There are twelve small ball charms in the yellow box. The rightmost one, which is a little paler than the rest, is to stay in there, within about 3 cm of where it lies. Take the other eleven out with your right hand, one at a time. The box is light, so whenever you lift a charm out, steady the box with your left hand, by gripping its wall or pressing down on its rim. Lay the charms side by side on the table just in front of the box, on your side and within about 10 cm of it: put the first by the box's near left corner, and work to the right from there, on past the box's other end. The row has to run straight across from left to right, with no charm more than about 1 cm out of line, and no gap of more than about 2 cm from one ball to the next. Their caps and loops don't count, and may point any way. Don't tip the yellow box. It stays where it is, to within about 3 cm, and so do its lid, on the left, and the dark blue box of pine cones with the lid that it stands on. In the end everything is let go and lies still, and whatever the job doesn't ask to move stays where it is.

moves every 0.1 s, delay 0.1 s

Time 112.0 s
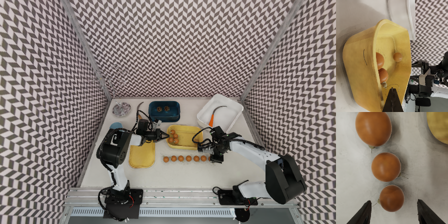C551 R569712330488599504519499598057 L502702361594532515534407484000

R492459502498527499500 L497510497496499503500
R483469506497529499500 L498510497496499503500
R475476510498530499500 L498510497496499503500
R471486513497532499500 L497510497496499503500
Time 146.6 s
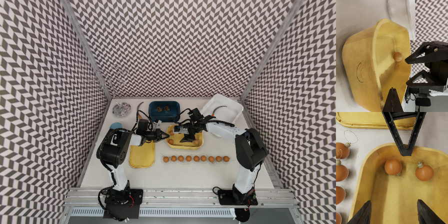C551 R520704358440580501491492599057 L502702361594532515534407484000

R494491510504500503500 L497510497496499503500
R494491510504500503500 L497510497496498503500
R494491510504500503500 L497510497496498503500
R495492509503500503500 L497510498496498503500
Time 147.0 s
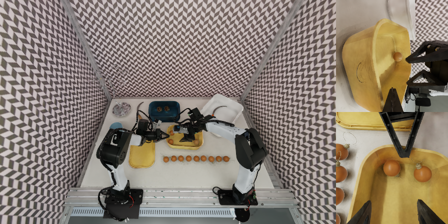C551 R519703358439579502491491599057 L502702361594532515534407484000

R496495506 L497510498496498503500
R499499503 L497510497496499503500
L497510497496499503500
L497510497496499503500
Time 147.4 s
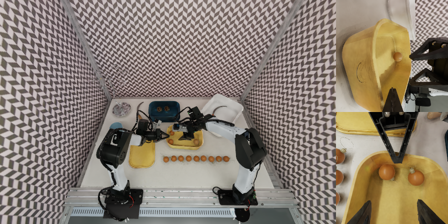C551 R518701360437578503491489599057 L502702361594532515534407484000

L497510497496498503500
L497510497496498503500
R494508498497498499495 L497510498496498503500
R488516496495496498495 L497510497496499503500
R480525494492494498491 L497510497496499503500
R478528489491492497493 L497510497496498503500
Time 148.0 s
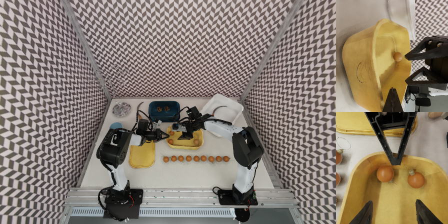C551 R516704361438578501490491599052 L502702361594532515534407484000

R481523487491492498495 L497510497496498503500
R485518488494495499500 L497510497496498503500
R488514490497496499500 L497510497496499503500
R489512491 L497510497496499503500
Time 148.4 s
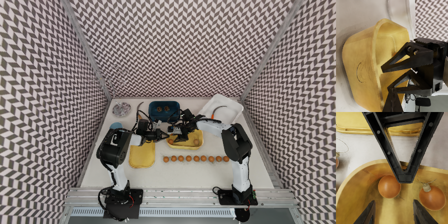C551 R510712359439579491484499599047 L502702361594532515534407484000

R489511493 L497510498496498503500
R492508496 L497510497496499503500
R493507497 L497510497496499503500
R493507497 L497510497496499503500
